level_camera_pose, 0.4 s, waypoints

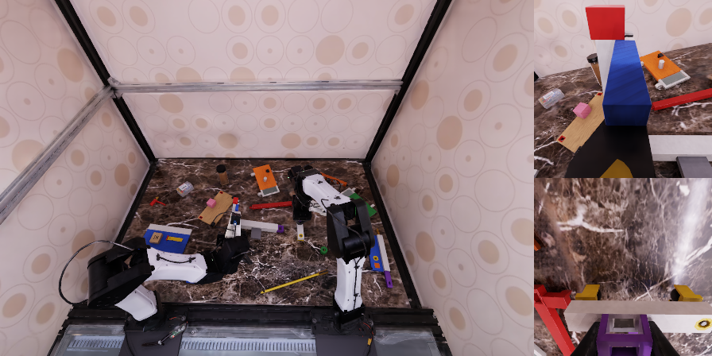R 123 816 472, 0 100 -1, -1 -1 -100, 38. L -132 757 417, -3 25 97, 98 21 -3, 10. Camera 885, -1 77 64, 100 1 0
R531704368500600499499499400038 L467689354497525597598521497010

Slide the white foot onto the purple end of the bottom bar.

R531704368500600499499499400000 L467684354497525597598521497000
